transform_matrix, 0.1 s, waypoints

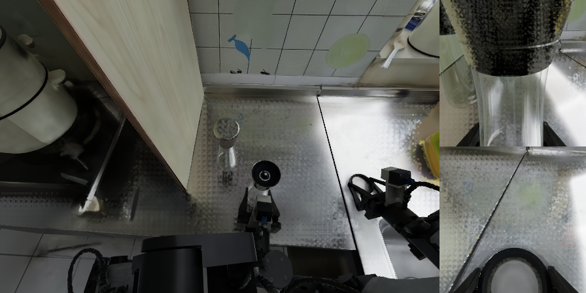R 283 -380 197, 87 27 -42, 29 -96 -1, 65. L 219 -71 242, 100 -5 -6, -5 -100 0, 55. Camera 61 0 747, 51 7 -86, 8 -100 -3
right matrix: 0.405 0.295 0.866 0.283 0.119 -0.956 0.270 -0.380 0.907 -0.006 -0.422 0.197; gripper: 0.065
left matrix: 0.060 -0.046 0.997 0.219 -0.003 -0.999 -0.046 -0.071 0.998 0.000 -0.060 0.242; gripper: 0.055

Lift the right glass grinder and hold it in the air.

right matrix: 0.413 0.279 0.867 0.283 0.101 -0.960 0.261 -0.381 0.905 -0.020 -0.424 0.197; gripper: 0.082
left matrix: 0.063 -0.052 0.997 0.219 -0.010 -0.999 -0.051 -0.071 0.998 -0.007 -0.063 0.242; gripper: 0.016
